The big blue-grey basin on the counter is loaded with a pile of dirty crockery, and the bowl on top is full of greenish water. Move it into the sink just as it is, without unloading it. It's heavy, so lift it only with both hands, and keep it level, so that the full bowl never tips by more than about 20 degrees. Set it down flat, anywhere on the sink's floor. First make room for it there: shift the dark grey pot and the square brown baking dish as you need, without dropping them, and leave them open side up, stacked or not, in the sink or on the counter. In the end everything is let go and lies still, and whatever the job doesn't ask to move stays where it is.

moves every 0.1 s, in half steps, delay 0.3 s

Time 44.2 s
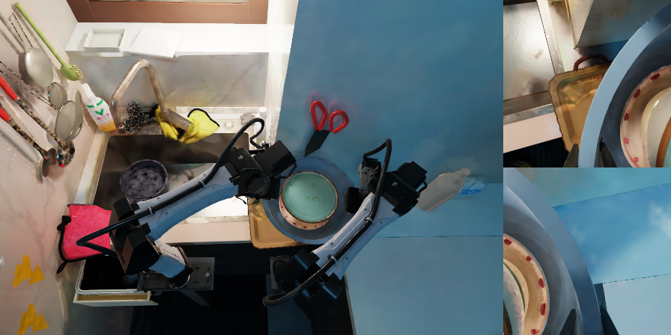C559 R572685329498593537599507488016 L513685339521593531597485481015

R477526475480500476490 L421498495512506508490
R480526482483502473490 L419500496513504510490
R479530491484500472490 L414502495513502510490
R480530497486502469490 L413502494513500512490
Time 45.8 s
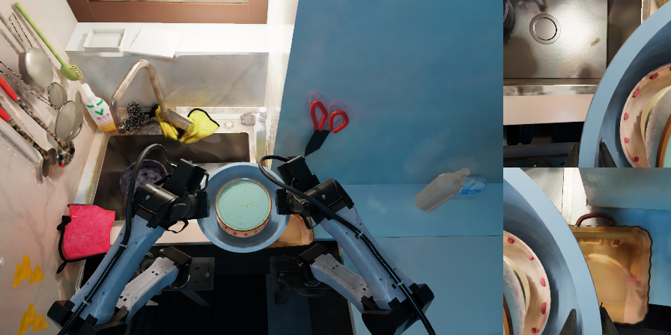C559 R526690333486592537599509514016 L466690328513592537599484504014

R500532543508508460490 L429506528509508516490
R501530551510508460490 L432506534509508516490
R500528558512508459490 L430506541510508515490
R500530565512506459490 L430506545510508515490
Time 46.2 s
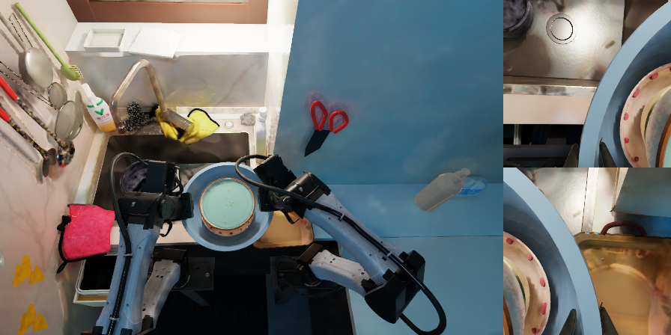C559 R515693336484592536598510518015 L455693328510592537599486509014

R500530571512506459490 L432506551509508516490
R503530577510504461490 L433504555509506516490
R504532580510502461490 L436504556507506517490
R506530586510498461490 L439502559506504515490
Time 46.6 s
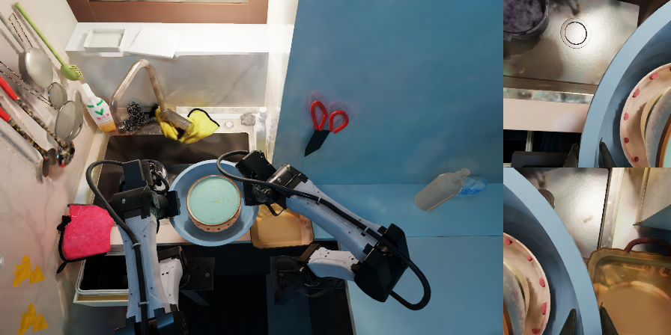C559 R505697342483592535597510521016 L446695331508592538598486513014

R508530591510496461490 L442502564506502515490
R511526592513496462490 L445496567509502516490
R515526597514496464490 L449494572509502518490
R517528601514498464490 L451494576509502518490
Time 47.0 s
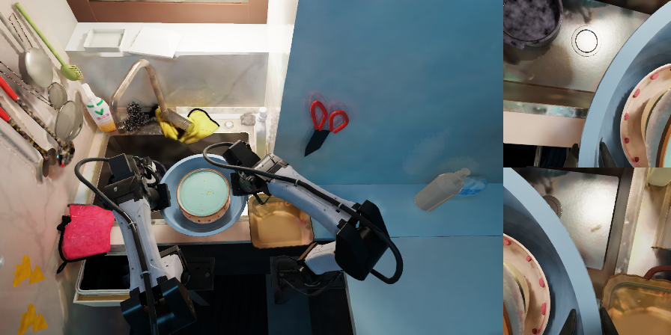C559 R496700351482592533596510524016 L437699338506592538598487517015

R520526600515498466490 L452492575509502518490
R523530601515498466490 L454494579510502520490
R526532604515498466490 L455496582510502520490
R529532600515500466490 L459496581510502520490
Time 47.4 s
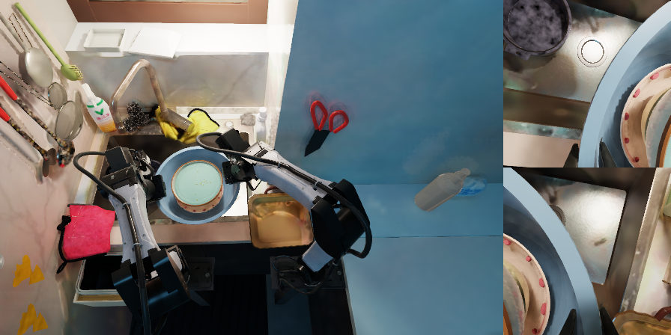C559 R490704362481593533595509529016 L432703346505592538596486522015

R534532590513500467490 L463496575508504520490
R539530581513502467490 L467492567508504520490
R541526576515502468490 L468490565510506520490
R543522569515504468490 L470486559511506522490
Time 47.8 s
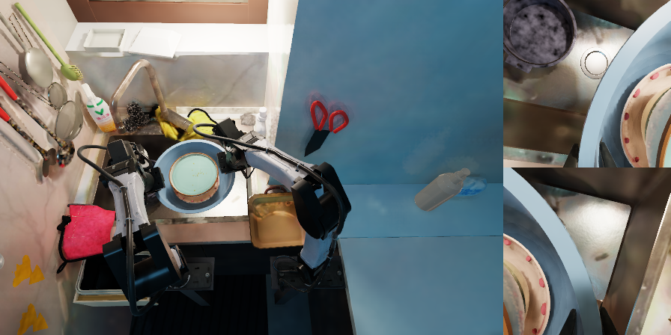C559 R486708373480593532594509534016 L429708355503592539595485527015

R545518559515504468490 L471482552508508520490
R546516557513506469490 L474480549508508520490
R547516554515506468490 L472480548508508520490
R546514557515506468490 L472480550510508520490
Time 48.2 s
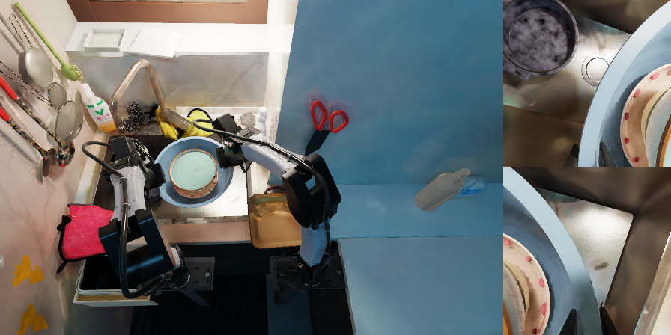C559 R484712380479593532593509536016 L427711360502592539595485529015

R547514554515506468490 L474480549510508520490
R548514556515506468490 L474480549510508520490
R549514552515506468490 L475478546510508520490
R551512546515506468490 L476476542508508520490
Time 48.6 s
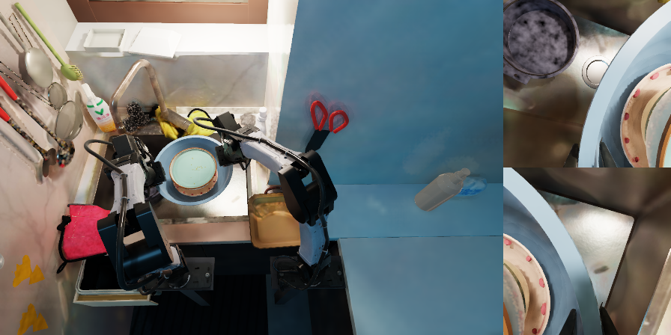C559 R484713382479593531593509537016 L427713362502592539594486529015

R551510542513508469490 L477474539508510520490
R550506540515508468490 L476472537510510520490
R550506540515508468490 L476472537510510520490
R552506539515508468490 L477472535510510520490
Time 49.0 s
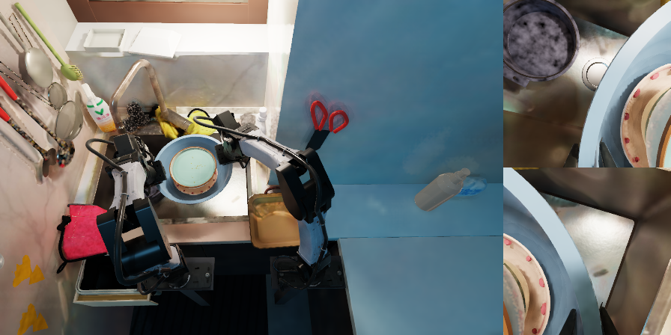C559 R483714384478593531592509537016 L427714363502592539594486530015

R552506539515508468490 L477472535510510520490
R552508539515508468490 L477472535510510520490
R552508539515508468490 L477472535510510520490
R553526535511508468490 L478490532507508519490
R555546530506506467490 L481510527503506518490
R553576526502506467490 L482538520498504516490
R552598522499504466490 L482560514495502515490
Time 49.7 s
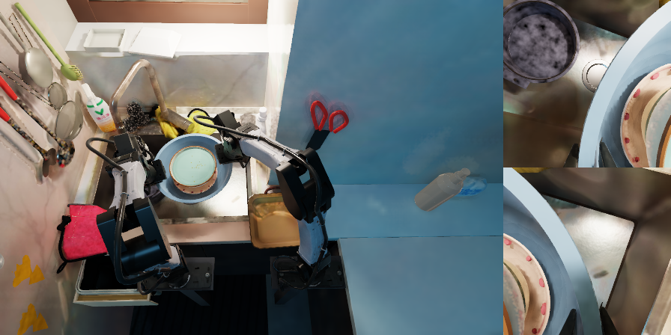C559 R483714385478592532592509537016 L426713364501592540594486530015

R553618515495502465490 L482582503493498514490
R557634503490500465490 L487598490489496511490
R561612495490502465490 L489576483487498512490
R558610494492502464490 L489574483489498511490
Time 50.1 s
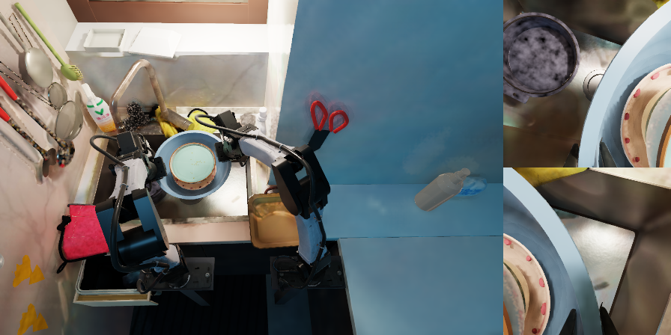C559 R482719390476590535592510537016 L425718370499591542595488529015

R556610499497502467490 L487576488494496511490
R556594499499502466490 L486562491496498512490
R559604487495502465490 L491574478491496510490
R558610488495500465490 L490582476491494510490
